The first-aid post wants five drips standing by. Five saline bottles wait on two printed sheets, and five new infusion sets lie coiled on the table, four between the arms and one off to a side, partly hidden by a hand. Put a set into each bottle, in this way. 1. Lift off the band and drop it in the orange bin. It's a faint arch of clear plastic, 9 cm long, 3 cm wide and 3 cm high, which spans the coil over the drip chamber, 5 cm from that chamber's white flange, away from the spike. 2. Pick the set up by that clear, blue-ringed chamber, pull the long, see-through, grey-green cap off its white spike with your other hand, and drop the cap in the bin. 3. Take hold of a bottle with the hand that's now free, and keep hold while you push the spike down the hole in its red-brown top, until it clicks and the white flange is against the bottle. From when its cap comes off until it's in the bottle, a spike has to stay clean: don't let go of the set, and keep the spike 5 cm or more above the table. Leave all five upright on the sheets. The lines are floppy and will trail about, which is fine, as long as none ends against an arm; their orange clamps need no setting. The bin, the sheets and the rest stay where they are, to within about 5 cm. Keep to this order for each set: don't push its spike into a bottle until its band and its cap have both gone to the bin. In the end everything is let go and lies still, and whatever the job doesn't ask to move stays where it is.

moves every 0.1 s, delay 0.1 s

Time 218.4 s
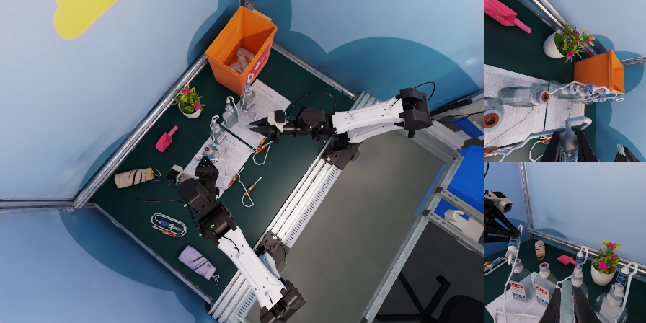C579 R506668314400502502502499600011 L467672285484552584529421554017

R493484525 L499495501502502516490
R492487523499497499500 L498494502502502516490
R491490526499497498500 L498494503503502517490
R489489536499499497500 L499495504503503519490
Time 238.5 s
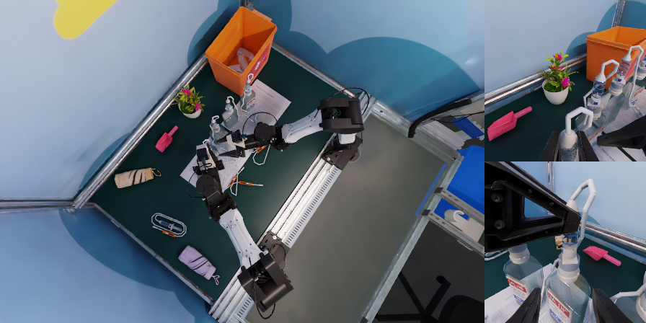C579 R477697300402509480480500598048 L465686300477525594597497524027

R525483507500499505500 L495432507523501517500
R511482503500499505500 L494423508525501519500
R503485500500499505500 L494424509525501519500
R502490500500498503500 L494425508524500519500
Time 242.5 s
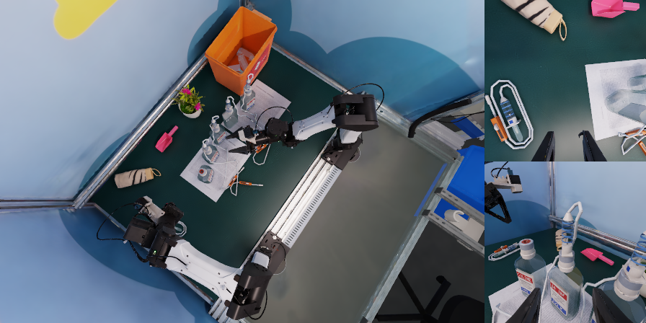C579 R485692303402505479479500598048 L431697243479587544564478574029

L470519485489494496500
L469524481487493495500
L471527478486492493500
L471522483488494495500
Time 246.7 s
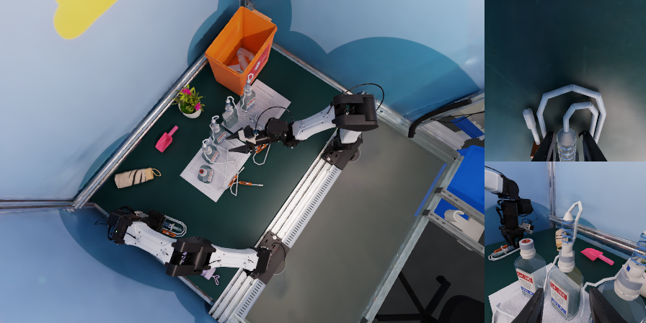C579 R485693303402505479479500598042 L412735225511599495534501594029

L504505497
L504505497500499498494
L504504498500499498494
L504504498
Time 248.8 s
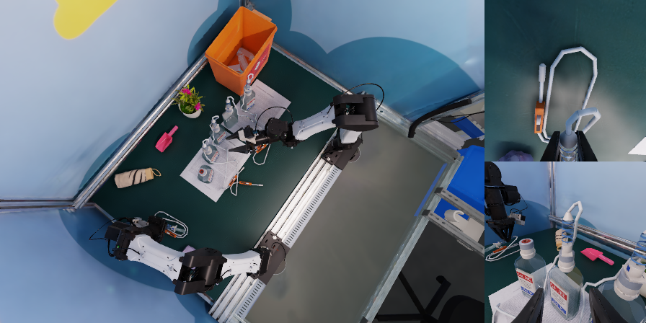C579 R485693303402505479479500598042 L420721224507599514524485596017

R503495484 L519450523522492505490
R504493480 L519454521521492504490
R506487469500499502500 L519451521521492505490
R508481463 L518450522521492505490
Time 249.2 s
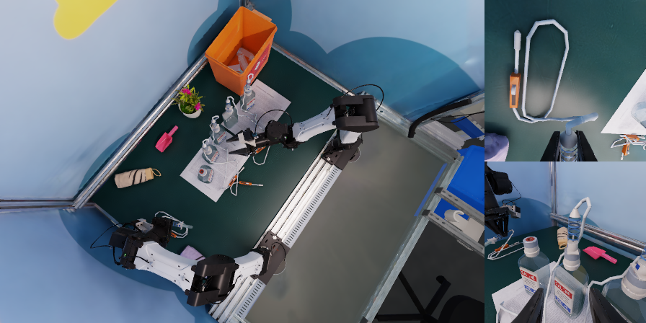C579 R485694299402507479479500598042 L428715227507596527516472595017

R510476460499500503500 L520450522521492505490
R510474460499501503500 L521449523522492505490
R509475462499502503500 L522450522522492505490
R508476464499503503500 L521450522522492504490
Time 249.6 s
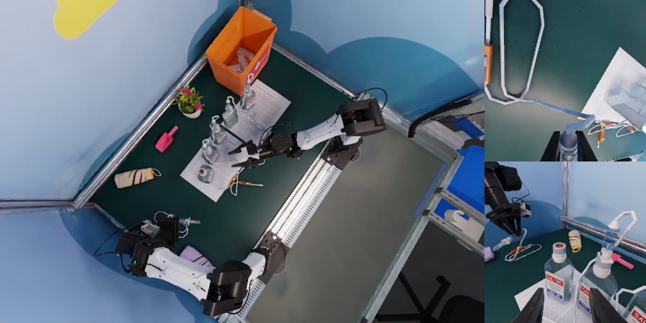C579 R488690285403506476476499597042 L437707231507591541507458591017

R507474463499503503500 L521450522522493504490
R506470462498503504500 L521450522522493504490
R506467463498503505500 L523451522522493504490
R506467463497503505500 L524450522523492504490
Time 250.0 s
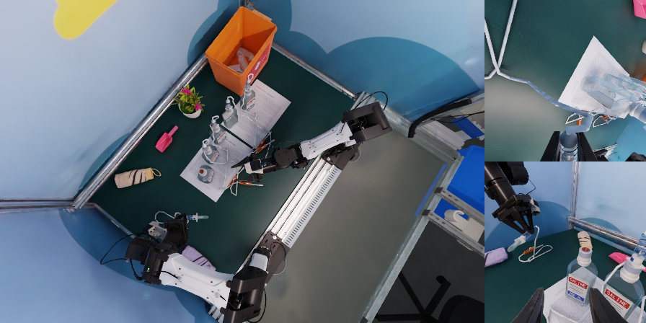C579 R491687272403506475475498597042 L446699235505584555497445584017

R507469463497503504500 L524449522523492505490
R507469463497503504500 L523449522523493505490
R498471465497503503500 L525447523524493504490
R490475467498503503500 L527447525524493504490
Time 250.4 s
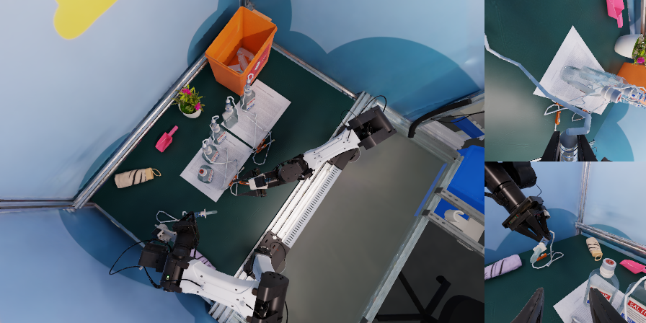C579 R493681258403504475475498597042 L455692238500574567487433573017

R485482473498503502500 L526450524523495504490
R480496480 L515457519518497505490
R478503487 L504465514514499506490
R477501491 L499473511510501506490
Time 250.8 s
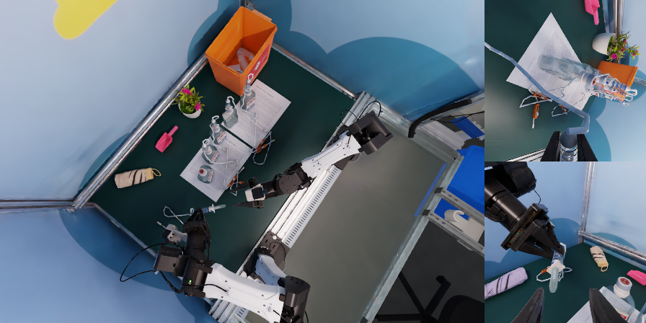C579 R488676250403501476476498597042 L462684242495564577480424562017

R481498491 L499476509508502507490
R487497495 L500476509507503508490
R488497496 L500476508507503508490
R489497496 L500478507506503508490
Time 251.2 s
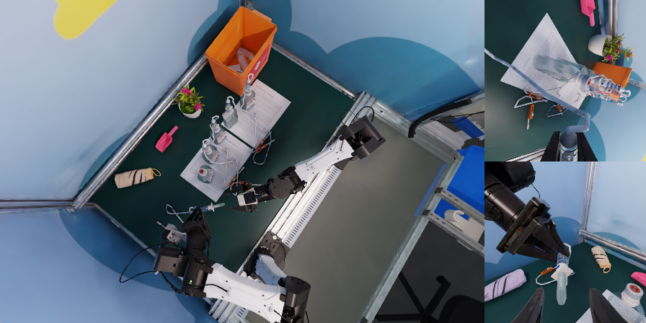C579 R484677248403502477477498597042 L462683243495562578479423560017

R487496496 L500481505505502507490
R488497496 L499486503503502505490
R488497496 L498491502501501503490
R488497495 L498496501
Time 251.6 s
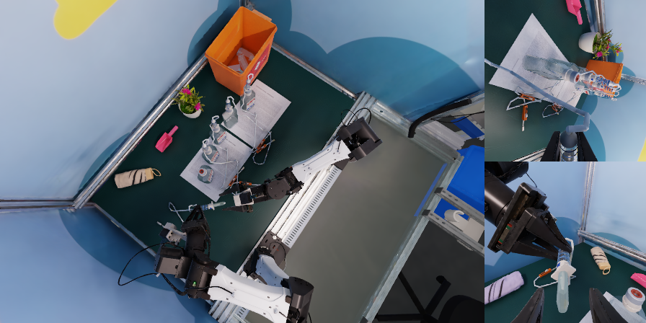C579 R481676248403502478478498597042 L463678244493558582485419556017

R490497495
R493497495 L500503499
R496497496 L500503499
R497497496 L500503499
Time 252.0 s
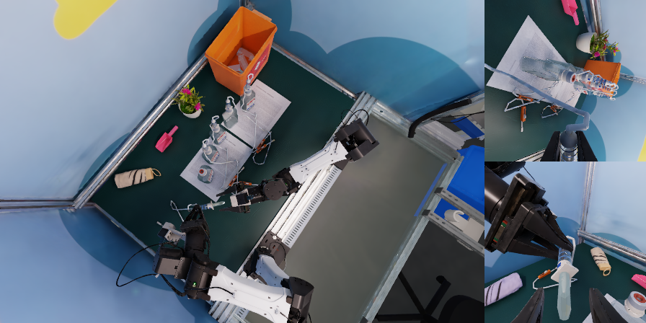C579 R479677248403502478478498597042 L462677245493557582486418556017

R497497496 L499503499
R497497496 L499503499
R497497497 L499503499
R498498498 L500503499
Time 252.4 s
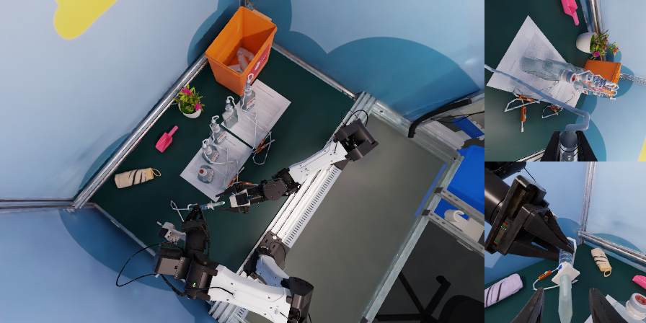C579 R478676247403501477477498597042 L462677245493557582486418556017

L500502499
L500502499
L500502499
L500502499
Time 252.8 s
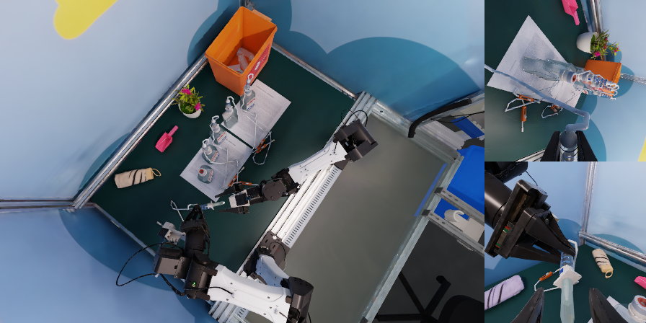C579 R478676247403501477477499597042 L462678245493557582486418556017

hold
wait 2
R502501501500501500484
R504501502500501500485
R504501502500501500474
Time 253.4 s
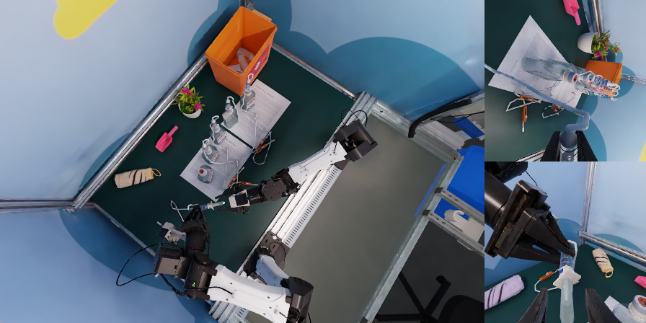C579 R478676247403501477477499597027 L462678244493558581486419557017

R504502501500501500481
R504501501500501500491
R504501501
R504501501
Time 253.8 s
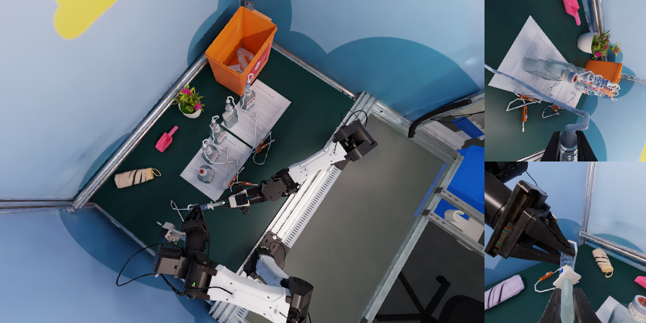C579 R478676247403501477477499597011 L462678244493558581486419557017

R504502501
R505501502 L487500497498498506490
R505501503 L474500495496495512490
R505501504 L461498492495492517490
R506500504 L449495489494490523490
R509500504 L445494488494490523490
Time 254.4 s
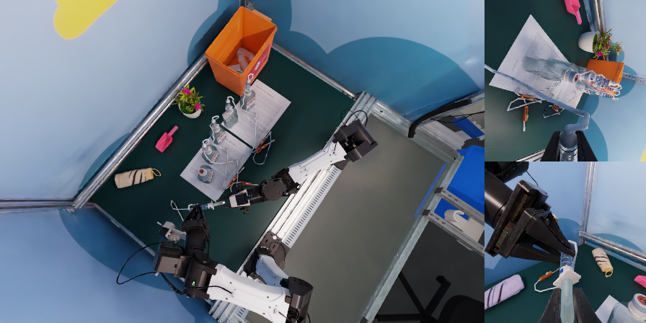C579 R478676247403501477477499597011 L462678245494558581486419557017

R511499505 L440493487494489524490
R516498505 L440492486494489523490
R520496506 L439489485495490524490
R528494507 L437487484496491523490
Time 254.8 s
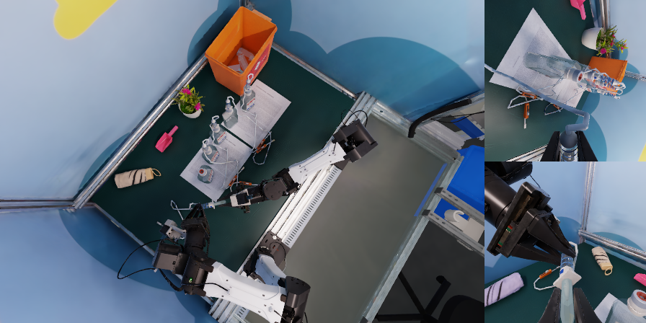C579 R479678247403501477477499597011 L463681245499559580483421558017

R535492509 L433484484497491524490
R530492508 L429483483497489528490
R517485515 L450484496499495524490
R505480524499502503500 L477490512500503517490
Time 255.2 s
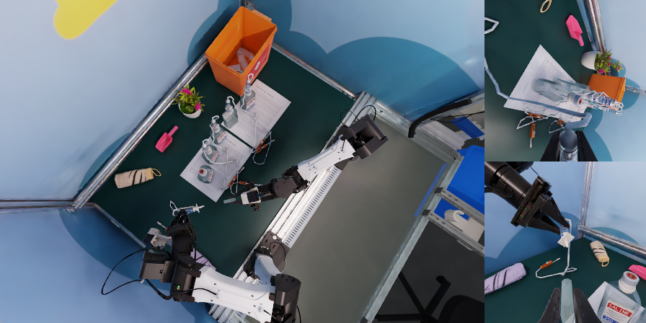C579 R487680249403504478478498597011 L449679241484560578489420559017

R505480536499502502500 L479491521501505517490
R503477545499503503500 L477490525502506519490
R504476546499502502500 L475489527503507521490
R504481529 L479489520502505517490
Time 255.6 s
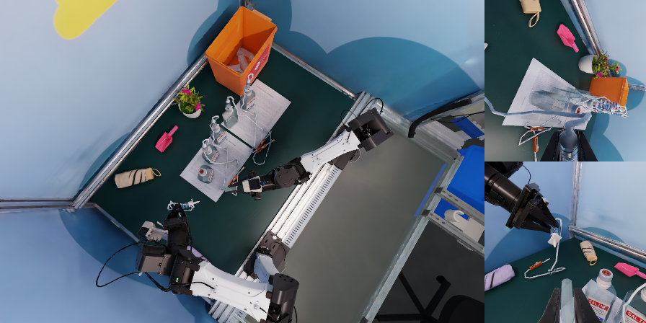C579 R488677261401503483483499599011 L444679246481558579502420560017

R505484527500499501500 L479489520502505517490
R505487529500499501500 L478488522503505518490
R505487539500500500500 L476486527503506521490
R504485530 L479486522503504518490
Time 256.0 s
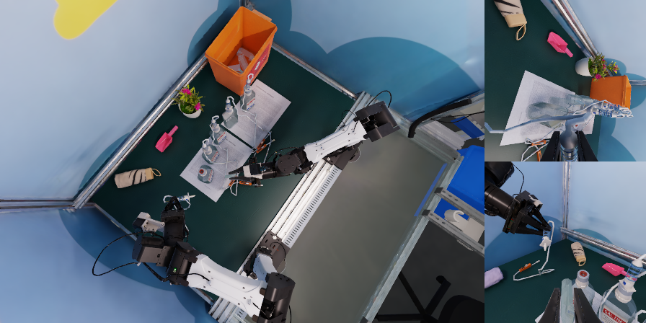C579 R488674272401503486486499599011 L440679252479555581515420558017

R505483528500499501500 L480484520503504519490
R506486528500498501500 L481482520504505520490
R506488537500499500500 L481482524504506522490
R505488529 L483484519504505518490
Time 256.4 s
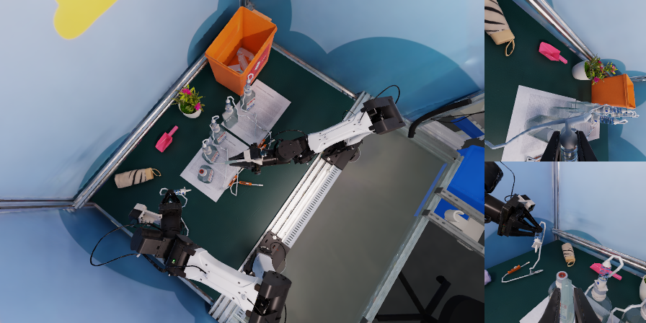C579 R488671284401503489489499599011 L437678258477551583528422556017

R505487527500499501500 L486484517504505519490
R506487527 L489483516504506520490
R506487536500499500500 L491483518504507521490
R505487528 L493487515503506517490
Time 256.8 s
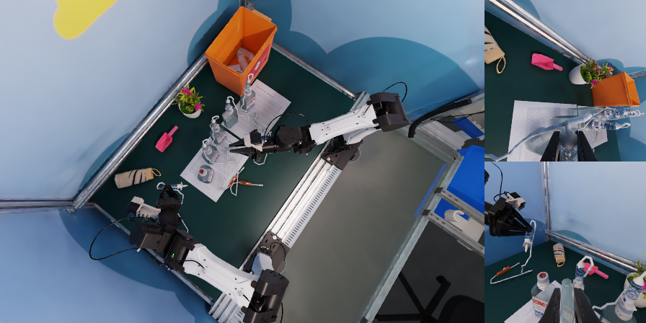C579 R489669296400503492492500600011 L435676263475546585541425552017

R506487525500498500500 L497490513503505517490
R505488526500498500500 L501491511503506518490
R505486536 L505492512504507519490
R505485528500499501500 L504490509503506516490
